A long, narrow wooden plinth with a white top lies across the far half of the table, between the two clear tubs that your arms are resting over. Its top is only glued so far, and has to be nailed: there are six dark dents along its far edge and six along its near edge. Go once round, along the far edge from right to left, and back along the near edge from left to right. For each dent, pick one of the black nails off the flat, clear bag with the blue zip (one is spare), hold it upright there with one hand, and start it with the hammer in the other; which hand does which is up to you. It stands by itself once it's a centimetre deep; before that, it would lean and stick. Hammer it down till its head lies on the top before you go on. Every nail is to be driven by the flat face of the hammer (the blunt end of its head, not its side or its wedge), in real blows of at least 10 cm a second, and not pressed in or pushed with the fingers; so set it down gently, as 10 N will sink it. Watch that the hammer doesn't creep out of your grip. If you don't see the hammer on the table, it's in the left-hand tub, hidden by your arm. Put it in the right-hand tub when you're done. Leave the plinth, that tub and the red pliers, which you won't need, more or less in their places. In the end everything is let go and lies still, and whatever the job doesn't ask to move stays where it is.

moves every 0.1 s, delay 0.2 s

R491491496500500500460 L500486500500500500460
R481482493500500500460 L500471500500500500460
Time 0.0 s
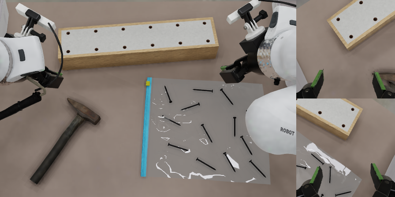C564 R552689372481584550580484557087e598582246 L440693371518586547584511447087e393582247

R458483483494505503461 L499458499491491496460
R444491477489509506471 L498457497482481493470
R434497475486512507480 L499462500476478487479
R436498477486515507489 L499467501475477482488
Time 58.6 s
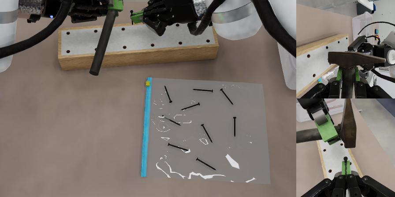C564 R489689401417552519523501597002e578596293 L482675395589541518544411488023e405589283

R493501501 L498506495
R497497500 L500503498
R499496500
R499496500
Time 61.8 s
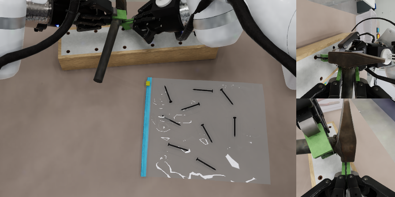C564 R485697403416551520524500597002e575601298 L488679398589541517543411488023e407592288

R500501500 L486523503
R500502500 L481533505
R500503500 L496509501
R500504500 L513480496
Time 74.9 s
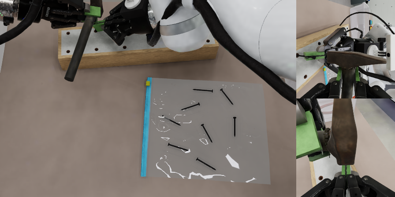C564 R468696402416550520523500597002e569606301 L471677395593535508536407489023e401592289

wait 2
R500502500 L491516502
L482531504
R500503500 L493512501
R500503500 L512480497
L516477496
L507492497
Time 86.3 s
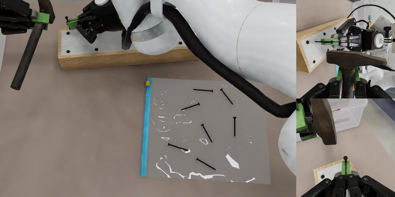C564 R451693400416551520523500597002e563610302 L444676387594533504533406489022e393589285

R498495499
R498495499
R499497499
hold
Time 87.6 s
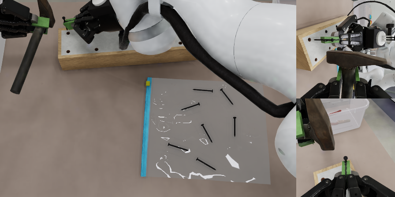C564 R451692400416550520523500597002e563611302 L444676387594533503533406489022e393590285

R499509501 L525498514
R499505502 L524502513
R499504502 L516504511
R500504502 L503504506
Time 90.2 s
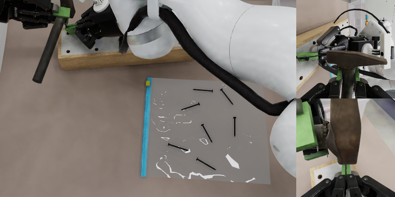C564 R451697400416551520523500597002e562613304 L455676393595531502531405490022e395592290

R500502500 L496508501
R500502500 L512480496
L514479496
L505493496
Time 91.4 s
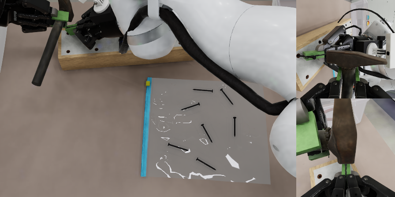C564 R451698400416550520523500597002e562613304 L454678393595531502531405490022e395592290

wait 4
R500499500500500500516 L503497499500500503490
R500498500500500500516 L506495498501500505490
R500497500500500500514 L505495499501500503490
R499495501500500500505 L502499499
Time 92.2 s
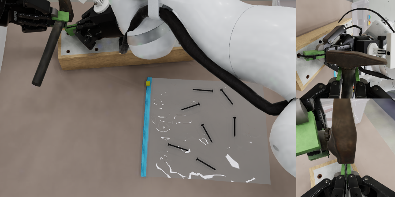C564 R451698400416551519523500597012e562613304 L455677392594534502534407489022e396592289

R512488498 L498503501
R524480496
R540477487489506501500 L501498501
R546480480477511501500
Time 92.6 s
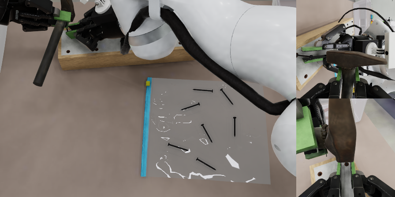C564 R455696399417551520523500597017e565610302 L455677392594535502535407489022e396591288

R542493476472513499500 L491518502
R535498477471514499500 L482536504
R530501479471515498500 L494518502500500502490
R530500479471516497500 L515483498501500503490
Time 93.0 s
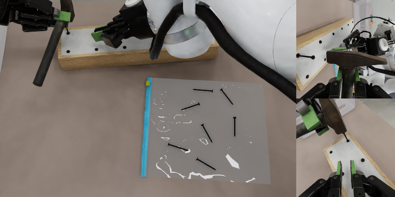C564 R472693391419557515541536584017e573599294 L452683393594535502535407489022e396591288

R529495482471517497500 L510494499501500505490
R528496481472518496500 L489527500
R527497482472518495500 L488528501500500504490
R526496482472519494500 L512488498502500507490
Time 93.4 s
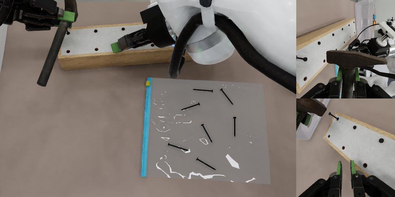C564 R484695383425565508560564548017e578594288 L453685392592538503538408489022e397591287

R526495482473521494500 L513491498502500509490
R527495483473522493500 L491526499
R527496482474522492500 L490531500500500501490
R526495483474522492500 L521488497502500502490
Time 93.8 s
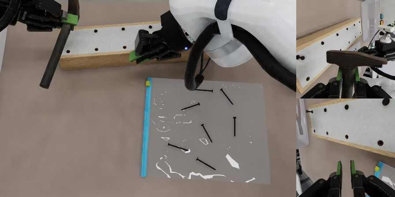C564 R494695375432573502573568499017e581590281 L454688392589545503545412487022e398590285

R527496482475524491500 L531470494501500505490
R527496481475525490500 L511490495
R529497481477526489500 L471532506
R530498481477526489500 L461543512
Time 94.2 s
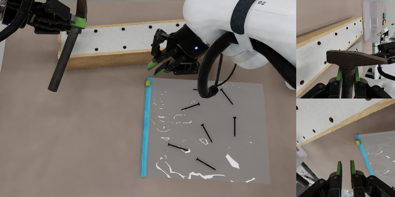C564 R506695368441580495571549449017e585587275 L461683390588547504547413486022e398591287

R533502479478527489500 L478509506
R533505478478527488500 L495472501
R529513481483524489500 L501467498
R523519485486520490500 L500481497
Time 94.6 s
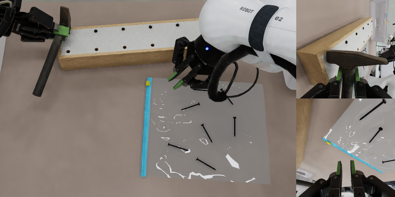C564 R520698358452587487544511411017e589585270 L451685394589546504546412486022e396593291

R514519492493511495500 L497503499
R509513497499503498500 L498503501
R503503502 L500498501
hold
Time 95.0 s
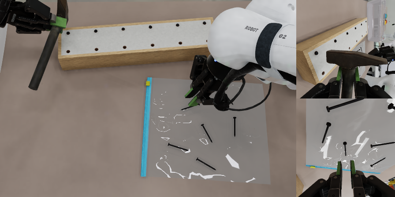C564 R525706354456588484533500406017e589584269 L451683393588547503547413486022e396591288

R499496502
R499496501
R499496501
R500497501
hold
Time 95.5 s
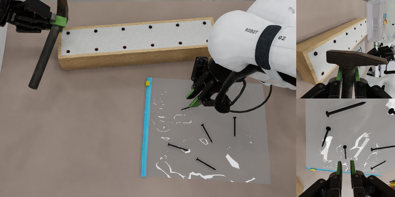C564 R526706354456589485533500405017e589584270 L451683393588547503546413486022e396591288

hold
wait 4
R499508499
R499516499
R499520500
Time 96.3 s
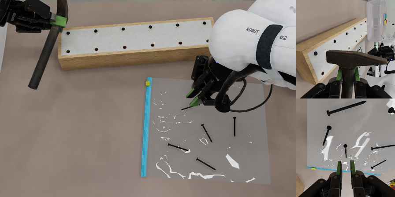C564 R526707354456588485532500405017e589585270 L451683393588547503547413486022e396591288

R499517502
R499509501
R499505501
R499503501500500500483
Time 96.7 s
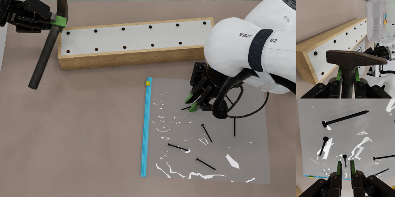C564 R526712354456588485532500405017e588585273 L451683393588547503547413486022e396591288

R499502501500500500483
R499502501500500500486
R499502501500500500495
hold
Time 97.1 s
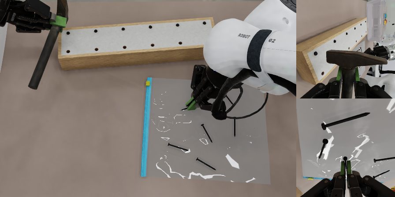C564 R525713354456588485532500405002e587586273 L451683393588547503547413486022e396591288

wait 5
R501487500
R501472500
R497450501509487506498
R494439501518474511498
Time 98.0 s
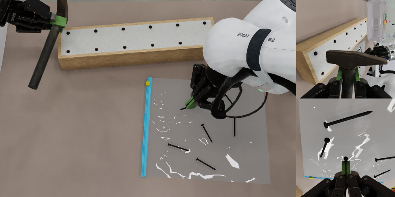C564 R525709355456588486532500405002e589585270 L451683393588547503547413486022e396591288

R484451506522471513498
R475465509523471512498
R465479514525471512498
R464484516526472511498
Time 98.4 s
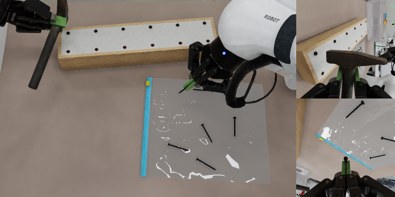C564 R518689357446584492564535432002e592583263 L451683393588547503547413486022e396591288

R465489516527473510498
R464491516527473510498
R463492515528474509498
R464493516529475509498
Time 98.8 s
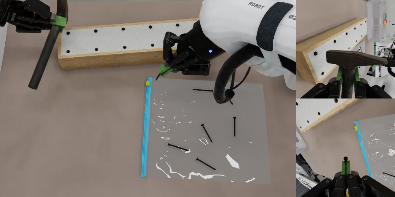C564 R504684364436577500576563483002e589584266 L451683393588547503547413486022e396591288

R464493517531476508498
R463494516532476507498
R462495517532477506498
R461495517532478506498
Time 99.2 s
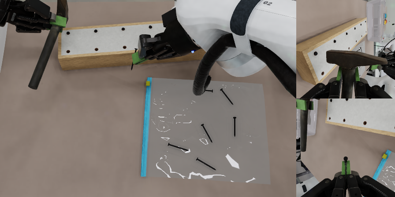C564 R489682371428569508565564541002e583586273 L451683393588547503547413486022e396591287

R460496519532480505498 L498492493500500499490
R458497520533481504498 L496485485499500497490
R453501520533482503498 L492477470498501493490
R450504521533483503498 L489476463497501490490
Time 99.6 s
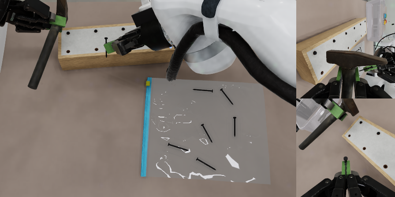C564 R473682378421559515542536583002e576591281 L450680391589545503545412486022e395590285

R456513519525488502498 L489489463497501490490
R463519515518493501498 L491501467498501492490
R477516508509497500498 L495508478499501495490
R485508504 L497504487500500497490
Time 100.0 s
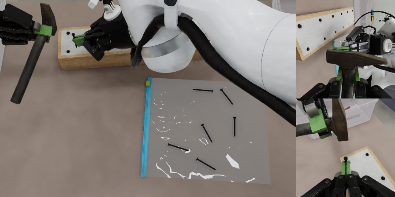C564 R455690385417552520524502597002e567599291 L446675376594534499534407490022e393586277

R495499502 L498499495
R498495501 L500499497
R499495500
R499495500
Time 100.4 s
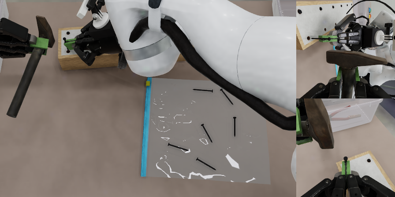C564 R452693386417551521524500597002e564604294 L445676373595532499532406490022e392586275

R499495500
R499495500
R499496500
R500498499
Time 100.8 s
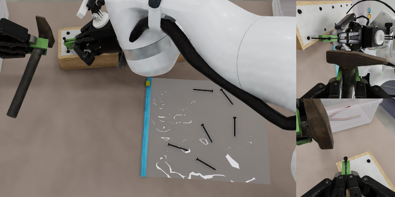C564 R452692386417551521524500597002e564603294 L445676373595532500532406490022e392586275

hold
hold
hold
hold
hold
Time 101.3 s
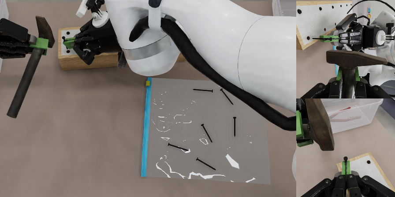C564 R452692386416551521524500597002e564603294 L445676373595532500532406490022e392586276

hold
R499502500 L504497503500500498490
R499505501 L508495506
R499508501 L518496511
R499509502 L525498513
R499507501 L523502512
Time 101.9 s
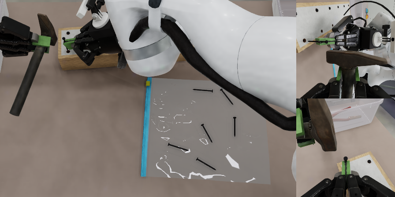C564 R452693386417551521524500597002e563604294 L448675375595530499529405490022e393586277

R499505501 L514505510
R499503501 L502504506
R499503501 L500500503
R499503501
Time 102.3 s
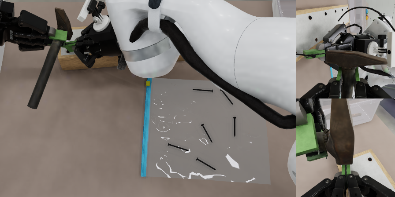C564 R452695386416551521524500597002e563604295 L455676378595530499530405490022e394587280

R500502501
R500502501
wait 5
L493516502
R500502500 L485531504
R500503500 L495513502
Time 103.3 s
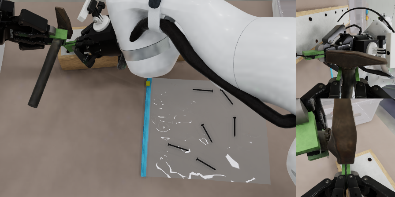C564 R452696386416551521524500597002e563605295 L453679379595531500531405490022e394588281

R500504500 L511481498
L514477497
L506491496
R500500500 L488523502
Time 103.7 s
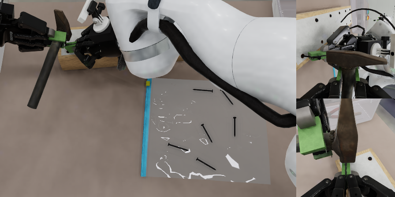C564 R452697386417551521524500597002e563605296 L456675379595530499530405490022e394589283

R500501500 L482535505
R500502500 L496509502
R500503500 L512480497
L514478496
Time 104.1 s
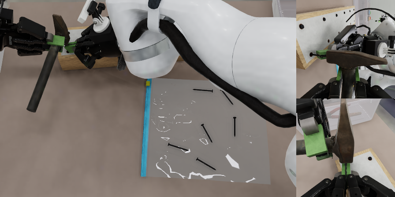C564 R452697386417551521524500597002e563605296 L451683379596529499529405490022e394589283

L505492497
L496508500
L498504501
L501497501
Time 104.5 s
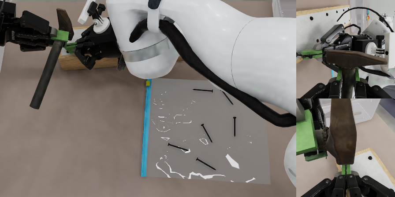C564 R452697386417551521524500597002e563605296 L454678378595531500531405490022e395588280

L501498500
hold
hold
hold
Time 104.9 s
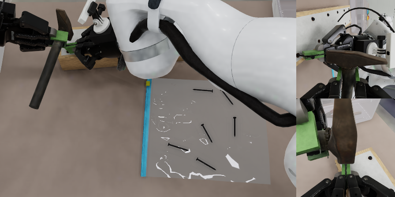C564 R452697386416551521524500597002e563605296 L455678378595530499530405490022e395588281

hold
R500499500500500500516 L503498500501500501490
R500498500500500500516 L506497499501500503490
R500497500500500500514 L505497499
R500496500500500500505 L502499498
R511489497 L498501499
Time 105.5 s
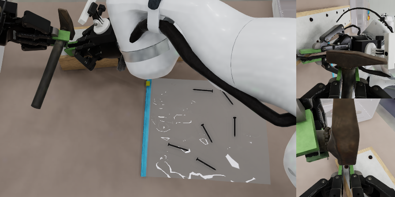C564 R452698386417551521524500597018e563605295 L457676378595533500532406489022e395587280

R522482494
R536469484499500494500
R540463475497499488500
R533462468495500482500 L492518502
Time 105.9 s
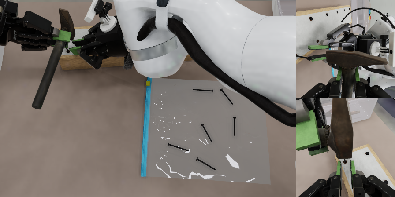C564 R460693385418553521524499597017e567600290 L456677378595533500533406489022e395587280

R519475477496500486500 L492518502
R517481479496500485500 L486530504
R515488487497501489500 L493513504
R518476480497501487500 L505496500501500504490
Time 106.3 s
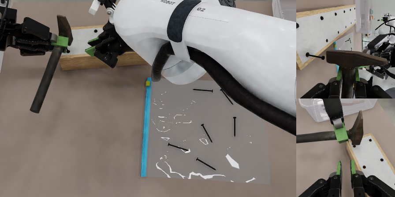C564 R469682374431570517523500597017e575590277 L453684379595533500532406489022e395588282

R517472476497500487500 L517483495502499509490
R517479480497500489500 L508501497501499507490
R512484488499501494500 L489527500
R506496496 L488525502500500502490
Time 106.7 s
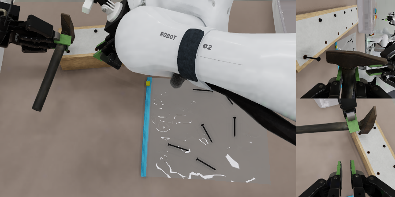C564 R476672366444581513523500597017e580586270 L458679378592539501539409487022e395588281

R502499498 L511487499501500503490
R500497499 L507487502502499505490
R500497500 L490524499
R500497500 L494531500499500501490
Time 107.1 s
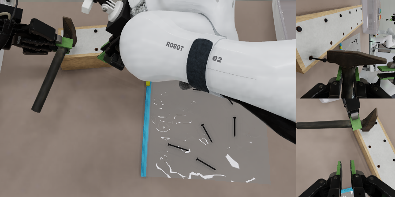C564 R477672365446583514524500597017e582585268 L456684378590543501542411486023e396588282

R500497500 L523488497501500502490
R500500500 L500500500500500500490
R500500500 L500500500500500500490
L480524502
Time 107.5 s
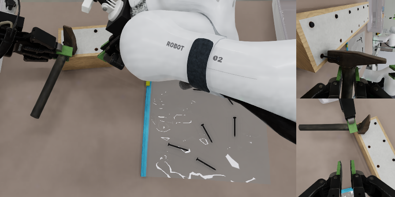C564 R477671365445583514524500597017e582585268 L460685377590544500543411485023e396589284

L499499504
L504495505501499504490
L500497504e500499497
L495505500
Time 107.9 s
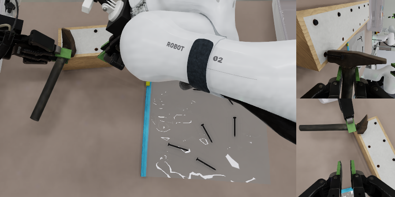C564 R477672365446583514524500597017e582585268 L455691378591542500542410486023e396590285

L498503500
hold
hold
hold
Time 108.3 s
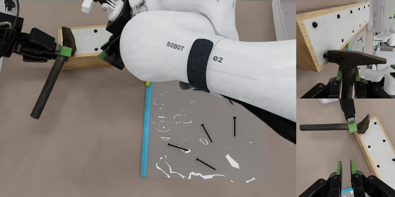C564 R477671365446583514524500597017e582585268 L454692378591542499541410486023e396589285

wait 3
R500499500 L494480501499499494490
L488461503498498489490
L488468503499499491490
L492492504
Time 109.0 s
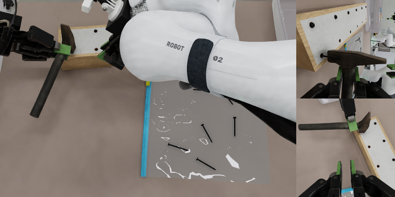C564 R477671365445583514524499597017e582585268 L453684378594534499534407489023e395589284

L504506499
L504502500
L499498502
hold
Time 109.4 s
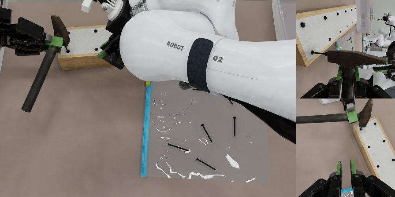C564 R477671365445583514524500597017e582585268 L450682379594533500533406489023e394589283

hold
hold
hold
hold
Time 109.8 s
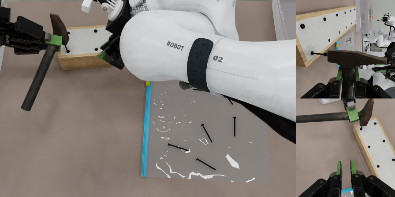C564 R477671365445583514524500597017e582585268 L450682379594533500533406489023e393588280

hold
L496486498499498499490
L492471495499496499490
L493474495500496499490
L497491495
L501507500
L501504502
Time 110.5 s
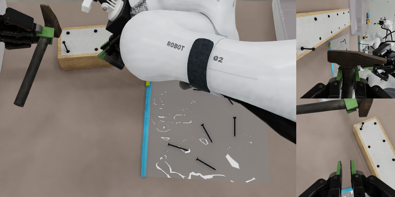C564 R477671365445583514524500597017e582585268 L448674377595532504532406491023e393586276

L500497502
hold
hold
hold
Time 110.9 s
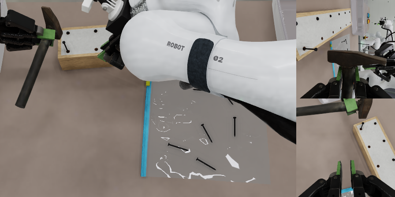C564 R477671365445583514524500597017e582585268 L448675378595532504532406491023e393586276

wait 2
L515504501500500501490
L529507502501500502490
L525506502
L508502502
L484517503
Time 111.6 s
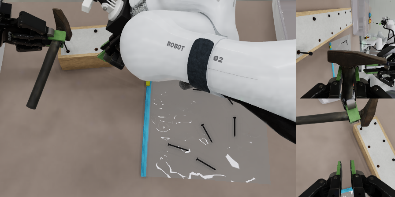C564 R477671365445583514524500597017e582585268 L458677378594534504534407490023e394587277

L479535504
L497512500
L515472498
L501464495
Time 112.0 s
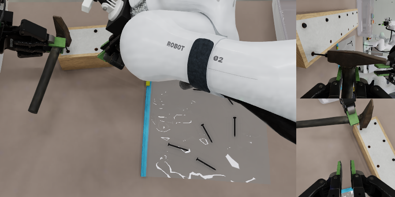C564 R477671365445583514524500597017e582585268 L452685379595532504532406490023e394587279

L476483494
L470506497
L491502499
L509497500
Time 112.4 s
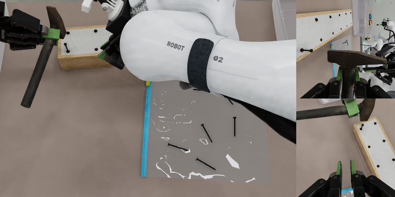C564 R477671365445583514524500597017e582585268 L446676378594533505534406490023e393586275

L503499501
L497500500
hold
hold
